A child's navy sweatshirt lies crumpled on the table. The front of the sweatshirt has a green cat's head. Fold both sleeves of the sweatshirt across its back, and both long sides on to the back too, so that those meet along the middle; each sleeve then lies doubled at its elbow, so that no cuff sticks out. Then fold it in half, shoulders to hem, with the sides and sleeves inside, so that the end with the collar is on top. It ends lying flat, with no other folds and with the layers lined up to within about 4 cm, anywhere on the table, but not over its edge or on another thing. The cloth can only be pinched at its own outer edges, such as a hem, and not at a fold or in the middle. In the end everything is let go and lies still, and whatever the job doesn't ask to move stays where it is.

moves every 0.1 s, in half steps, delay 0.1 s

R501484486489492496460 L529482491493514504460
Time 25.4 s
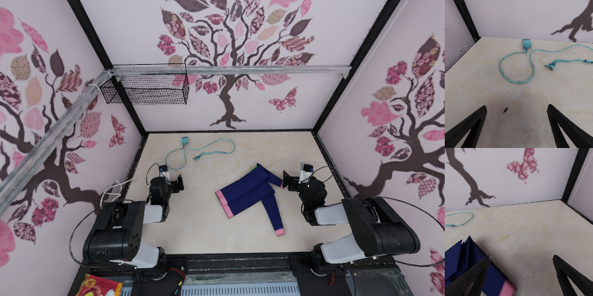C550 R587679359495527596599511502094 L431687356493544589600497509094

R501466470478486490460 L557464480487526509460
R503442455467478483460 L587438472479542515460
R500438448456472480473 L610424471475554517473
R498466436439466478483 L616432463466558522482
R495496420424464476500 L617450449457560524500
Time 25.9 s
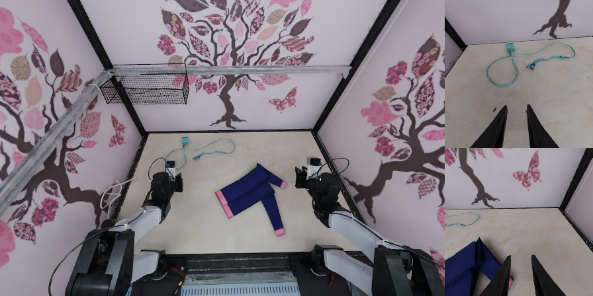C550 R589662355490532594600503509031 L443675354507549587599504490030

R491508407418462475500 L615464438451562526500
R489498401421460476500 L613464435450562527500
R491484397425460477500 L610456432451564526500
R492474396428460478500 L610452432453564525500
R494474395429462479500 L606456430451564526500
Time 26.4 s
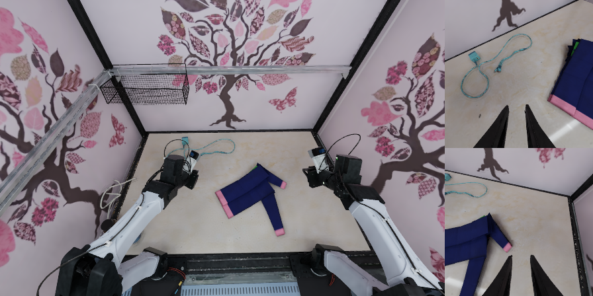C550 R590652345482566573596494529029 L467660348529568567587511451028

R494470392429462479500 L605458426453564528500
R495466390431464481500 L601456424454562526500
R500462389432464479500 L598452424456560525500
R502466395441470480500 L582456427460552524500
R502472398450474479500 L569462430463546521500
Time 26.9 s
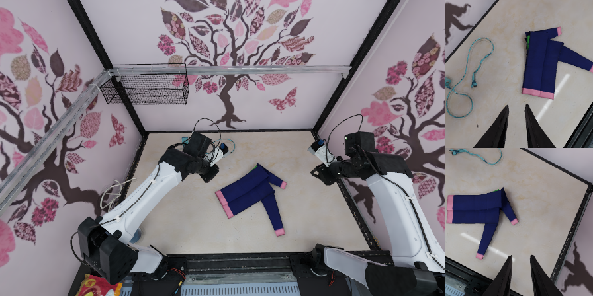C550 R590640335481588543587494550029 L492647342539584537560508420028

R500488418463482487500 L533484440470530518500
R499500438472488492500 L506500452478518511500
R499506456480494496500 L489508462482508507500
R498506470485496497500 L491504474488506505500
R497502479490496498500 L497500481491504502500
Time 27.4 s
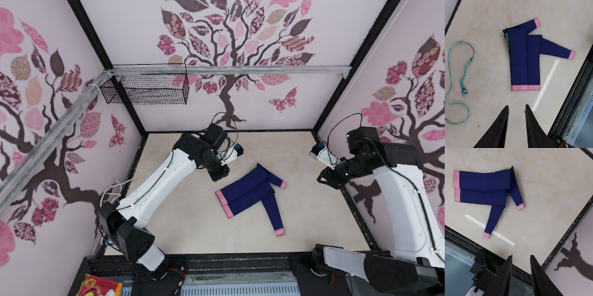C550 R591637326484594529582497557029 L499644336536591521546502411028

R497502481492496499500 L498498486494504500500
R498500486494498500500 L501496492
R498498491 L502496496
R499498496 L502494499
L501496502
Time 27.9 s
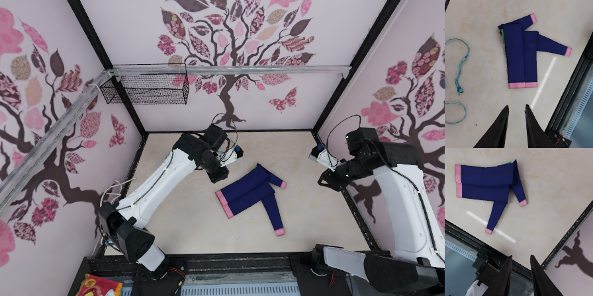C550 R591637323484596525581498558029 L498644334536592517544500410028

hold
hold
hold
R485518507497518503500 L523520520500498497500
R472536514495536504500 L545538540502498493500
R459558520492556507500 L573560564504496489500
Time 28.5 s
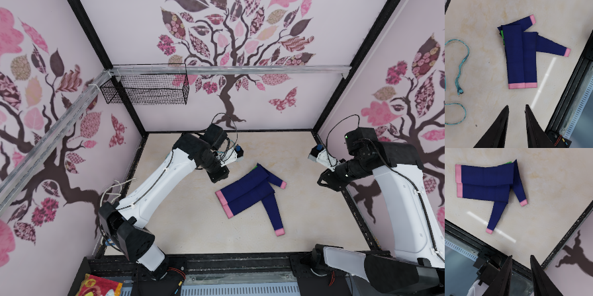C550 R589638323485596524582499557029 L499644334537591517544499410028

R459568522492574507500 L591572578507494486500
R460564527497586505500 L603576583507494483500
R461560531500592506500 L609576583507492481500
R462558533500594506500 L608570586509492479500
R462560535498596507500 L610560590512492477500
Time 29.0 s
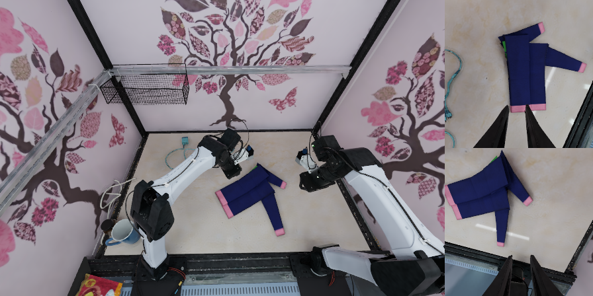C550 R579651325491597520597504524029 L514662348540590517546497411028

R462566535497596508500 L612548591515492474500
R461570534495596507500 L614548589515492474500
R461568531497596508500 L602542578513492478500
R461566531498596507500 L591538569511492480500
R460568530497594505500 L562516544508494485500
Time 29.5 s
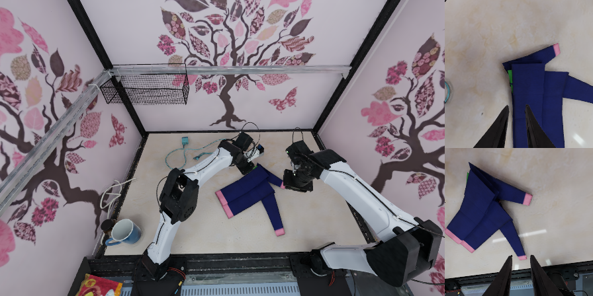C550 R569663329498599517596507473029 L532677363547585522548496412028

R458570528497594505500 L541496526508496488500
R457574527497592505500 L525484513505496490500
R457574524497592505500 L521482509505498490500
R463568521495584504500 L518486506505498493500
R467562520495576504500 L517490504503498495500
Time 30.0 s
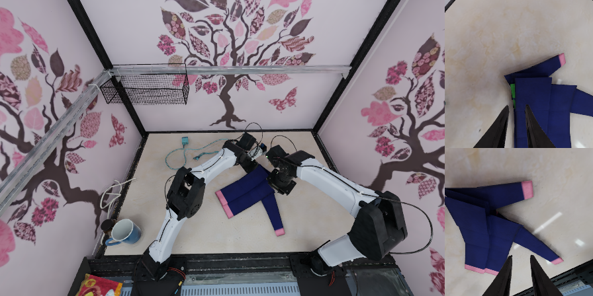C550 R558676332502599511570507429029 L536679367550583525549496413028

R482538516500554503500 L514492504503498495500
R491516511504536502500 L510494502
R498502507504520502500 L504498502
R501500504503512500500
R503500503502508499500 L497504500
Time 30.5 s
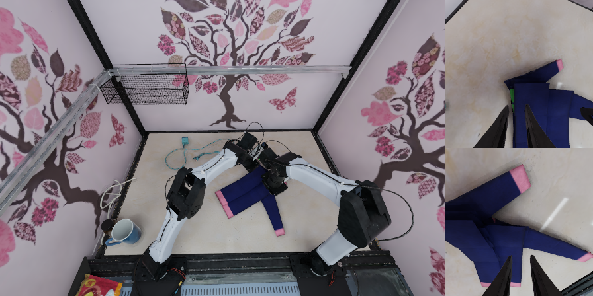C550 R554682334503600509550506414029 L538678368552581527550496414028

L496504498
L496504498
L496504498
L496504498
L496504498
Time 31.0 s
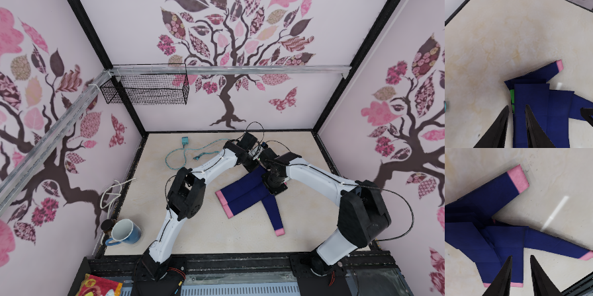C550 R554682334503600509547507412029 L539678368552581527550496414028

L497504497
L496504498
L496504498
L497504497
R498530501 L497534497
R497560503 L497562497
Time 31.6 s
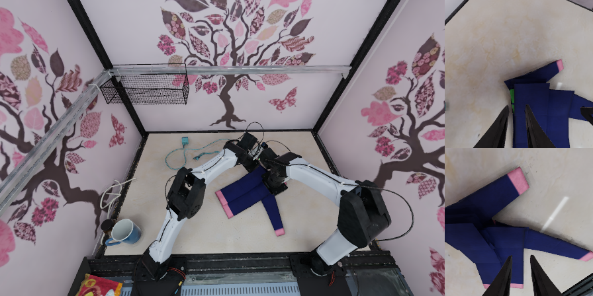C550 R555682335504599510547507412029 L538678368552581527550496414028

R500576500 L499572498
R503582495 L505560506
R500554497 L512530514507500496500
R500528500 L513516515507500496500
R500512497501498502495 L510508512506500498495
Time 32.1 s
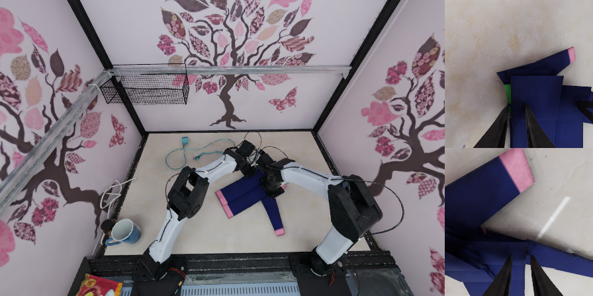C550 R554693336504599510547507412029 L537689366551582525550495414028

R503510492500498500495 L507508508504500499495
R505512488497500500495 L505510506502500499495
R507512486497500500495 L504512505500500500495
R506508489497500500495 L503512503500500500495
R502502493499500498495 L501510502500500500495
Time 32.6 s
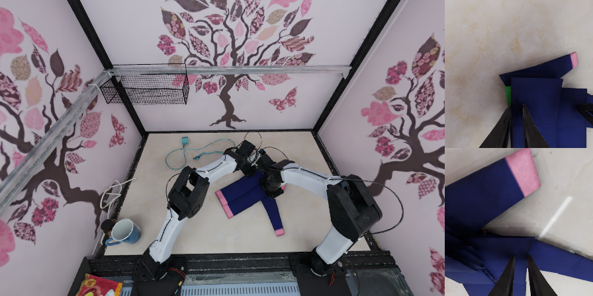C550 R554695335504599510547507412020 L538689367552581527550496414019

R500498497500500500495 L501504502500500500495
R499498498500500500495 L500504500498500501495
R499498498500500500495 L499504498498500501495
R500498500500500500495 L499502498498500501495
R499498498500500500495 L499500498498500501495
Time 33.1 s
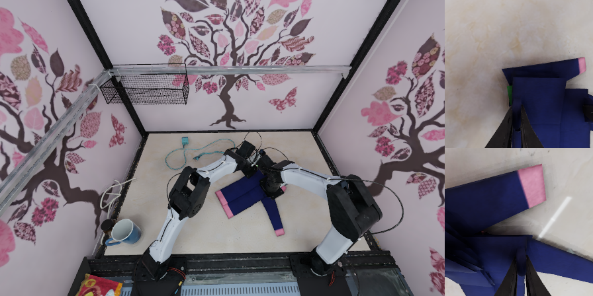C550 R555695335504599510547507412012 L538690368552581527550496414012

R500498500500500500495 L499500498498500501495
R502498499500500500495 L499500498498500501495
R502498499500500500495 L499498498500500500508
R500498500500500500508
hold
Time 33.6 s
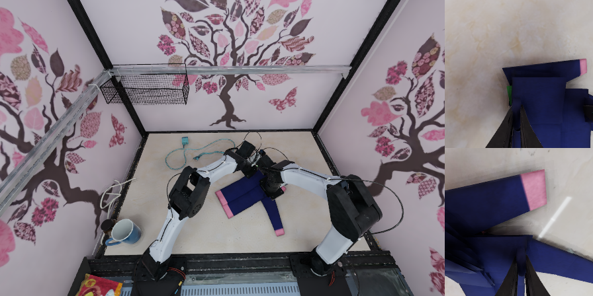C550 R554695335504599510547507412012 L538690368552581527550496414012

hold
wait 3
R499486498508496493505 L499488498501504492505
R496474498515494490500 L496476498500506482500
R496462498523492483500 L495464497499510472500
R497458500526492481500 L495448494500512463500
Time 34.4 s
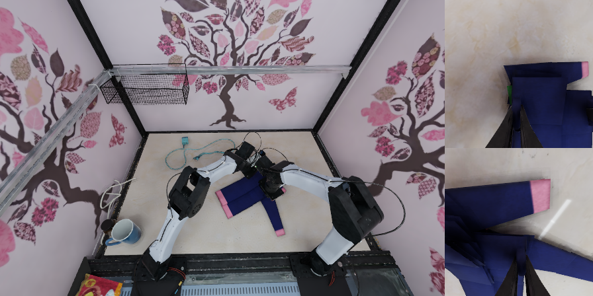C550 R554693334507599513550508414012 L538691367555580525549494413012

R498460501526494475500 L493434495506512458500
R499462498525496471500 L492422494511512454500
R490466495524500466500 L488414495519508452500
R483464496525502465500 L483406496524506451500
R475460498527506467500 L479404497528504450500
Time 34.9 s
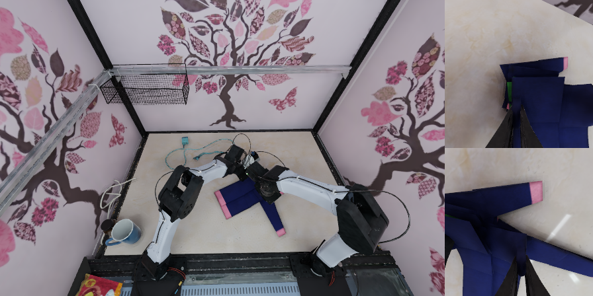C550 R550686331519594528558512419012 L534690363569569521543484411012

R476468497524508463500 L479398500532504448500
R463484484518510469500 L461406491530504455500
R450494472513508473500 L445414482528504462500
R452506472503508492500 L446430483518504482500
R462518477495508507500 L457446487510504497500
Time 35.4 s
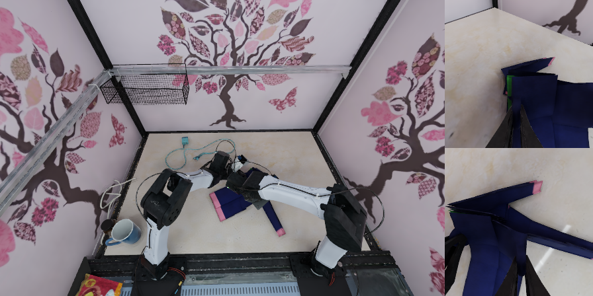C550 R539681327532586539561512422012 L524687357580555526541482411012

R477526486487510519500 L472460492505504509500
R475532487481508527500 L473482487496506520500
R473538487479506534500 L470494489492504525500
R471538485479504537500 L469494495492502528500
R470530486479502540500 L470496499492502531500
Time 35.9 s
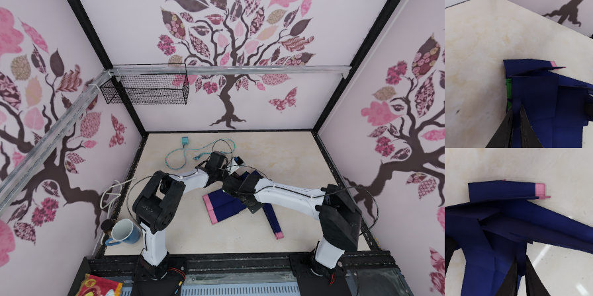C550 R534685323524592532557513419012 L518687354575563521541481411012

R467526492480500541500 L473500499491500532500
R471526494478500542500 L477506501489500533500
R473526497478498542500 L480518499486500536500
R473524497478498542500 L480530496482500537500
R472522498480496544500 L481532490480502538500
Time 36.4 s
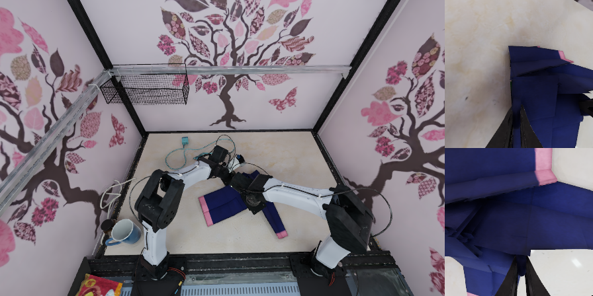C550 R532690321505598520552515416012 L515688354561577516545482412012

R469520498481496543500 L481530487480502538500
R469520498481496543500 L480526489480502538500
R469516501481496543500 L480524489482502537500
R470514499484496543500 L480522489482502534500
R474506501489494533500 L480516489488502526500
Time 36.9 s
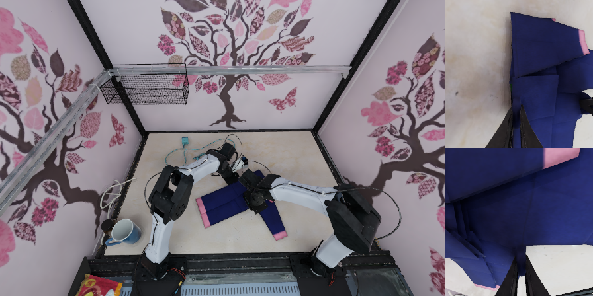C550 R531695320485599507547514413012 L513693354543590505548482414011

R474500501494494524500 L484508490492500518500
R476494505499494517500 L485502492495500510500
R481494506500496513500 L493496498
R487496506501498510500 L497494503
R488496505499498508500 L498494504
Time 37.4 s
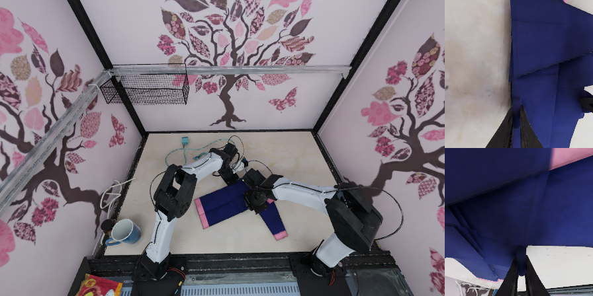C550 R529696319476597504547515413012 L511695352536593500549481415011

R493496504501498507500 L498494504
R495498504
hold
hold
hold
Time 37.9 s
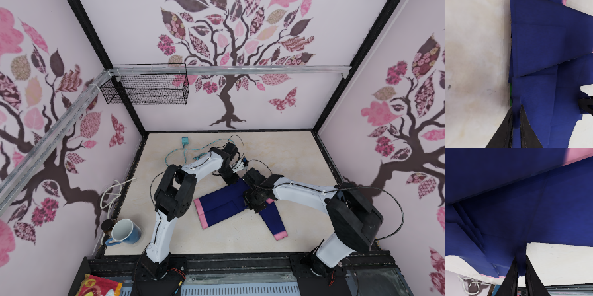C550 R528696320473596504548517414012 L511694352535594500549482415011

hold
hold
hold
hold
hold
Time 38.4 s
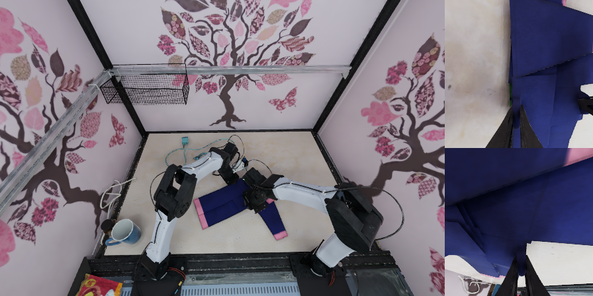C550 R528696320473596504548517414012 L511694352535594500549482415011

hold
R511502509498488501500 L498500504500488503500
R520502520497476503500 L495502507498476504500
R530502532495462504500 L492502512498460504500
R533504538494450502500 L490502513497450505500
R530506540496442501500 L489500512497444503500
R530510538497438500500 L490500506497440503500
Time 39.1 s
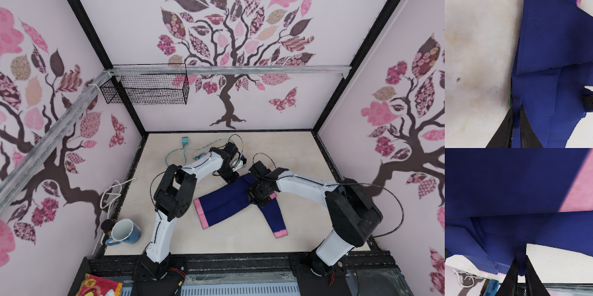C550 R533695326470595499559518421012 L510695354532595505562483424011

R530508535496436498500 L490498503498438501500
R529508536496436498500 L491490505502438499500
R530508538496434498500 L491488502502438499500
R530508538493434498500 L490488501502438499500
R529508536493436498500 L493488498502436499500
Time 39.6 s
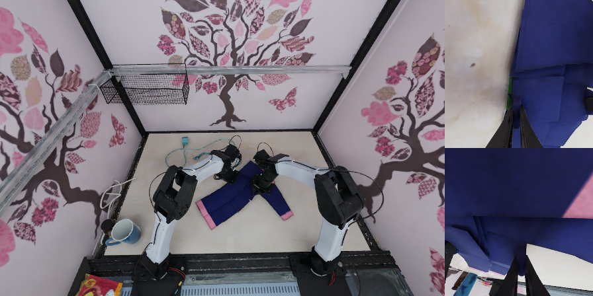C550 R539695337471595490582519447012 L509697356527595514584483449011

R529508536493436498500 L495486497502436499500
R529508533492436497500 L495484494502436499500
R530510535492436497500 L495482494502436499500
R529512536492438494500 L495468494503436500500
R530512532492438494500 L496454493503436500500
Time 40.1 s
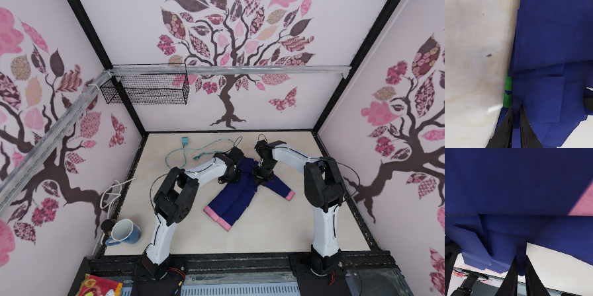C550 R543695350476595482596520479012 L510696356520595522597484480011

R526514518489452494500 L493416495504448505500
R523516502488464492500 L490380498505462509500
R519518489488478492500 L481356503505474515500
R515518484489488491500 L469356495503484521500
R511518485489494491500 L452368484498488531500
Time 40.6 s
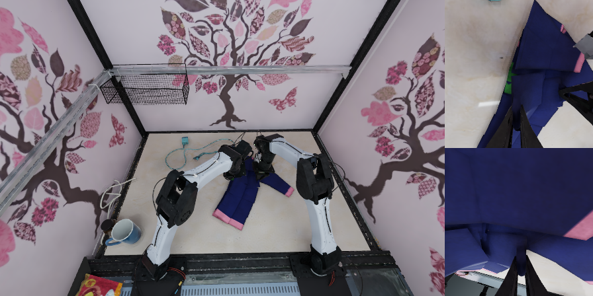C550 R546695356482596478598520503012 L513680357512595529599487502011

R510518487488496489500 L439390476493492541500
R508518488490498485500 L410434472488494545500
R507516486490498482500 L383470466485496547500
R507516486490498479500 L366522465486498539500
R505516488490500479500 L367546477491500526500
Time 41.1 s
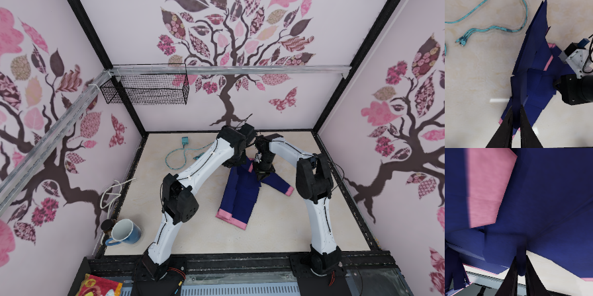C550 R547695356485596477599516504012 L506661356498596529600502503011

R502518487490500479500 L378560487499500511500
R503518485490500479500 L406554507511502498500
R504518486490500479500 L434558515516504488500
R504516486490502479500 L449568517517504483500
R502516487490502482500 L460578518516504481500
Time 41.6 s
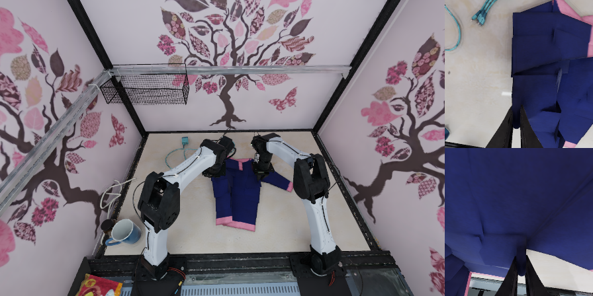C550 R547695356492597477599510505012 L484676351488597521599512503011

R503516485491502484500 L469584519514504480500
R503518485490500485500 L483578520516504481500
R503516485491500487500 L491570521515504484500
R501516486490500488500 L501538520514502488500
R501516486491500489500 L504514517512502492500
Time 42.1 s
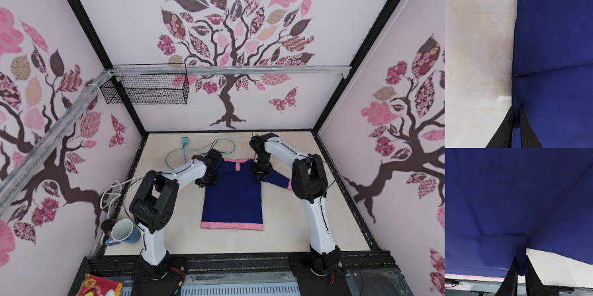C550 R547695356497597477600504504012 L477696351495597523600504502011

R502514487491500492500 L502504511509500495500
R502510490493500495500 L496506501
R502510493 L492508497
R503510495 L491508492
R500510497 L492504494
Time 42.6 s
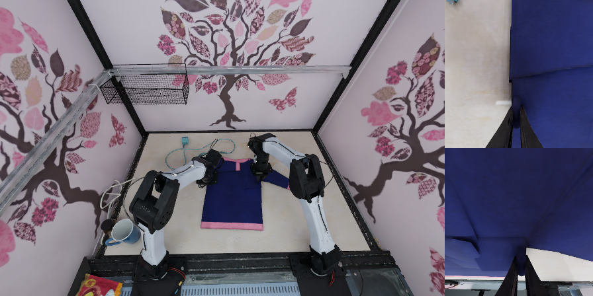C550 R548696354500596474600501504012 L478697354498596528600501501011

R500510500 L495500497
R500510500 L496494501
R500508500 L497494500
R500508500 L497494497
R500508500 L499494498
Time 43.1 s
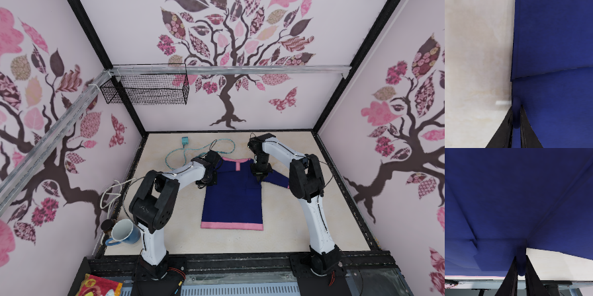C550 R548696354500596473600501504012 L477698353498596527600501502011

R500508500 L500494497
R500506500 L500496500
R500506500 L500496500
R500506500
R500506500
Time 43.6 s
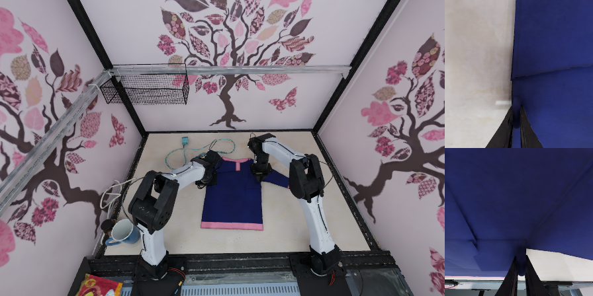C550 R547696354500596474600501504012 L477698353498596528600501502011

R502506499
R502504499
R502504499
R502504499
R502504499
R502504499
R502504499
R502504499500500500517 L500498500500500500517
R502504499500500500517 L500498500500500500517
R500500500500500500511 L500498500500500500511
R497494505
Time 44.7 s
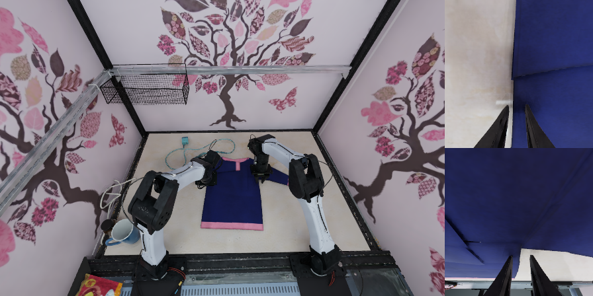C550 R548697353501596472600500504028 L477698353498596527600501502027

R498494507
R498492507
R503456510506502500500 L500468497
R510420515508504501500 L498438491
R558418516529516496500 L474410488506514498500
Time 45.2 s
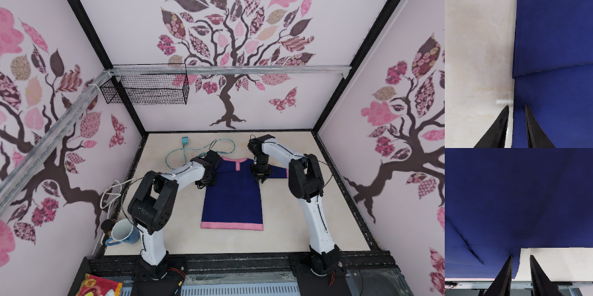C550 R548697354501596473600500504028 L476697352498596526600502502027

R606424506544528493500 L453394488512526495500
R643436498557540490500 L425402483515540495500
R653434527577544492500 L410424472513550497500
R647442548587544491500 L411444464510558499500
R639454551589542490500 L417448466510564499500
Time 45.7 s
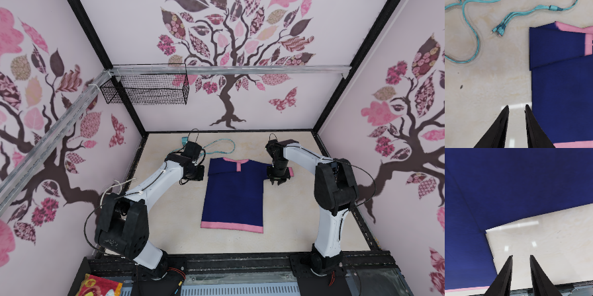C550 R569692348505600492599494486028 L462675350506593537599498488027

R625458553582538490500 L424444470513566500500
R612454554576534490500 L428442472514568498500
R571450555560522493500 L442450473511564498500
R536448554544512496500 L458454478510560497500
R514450546533506498500 L488464492509548495500
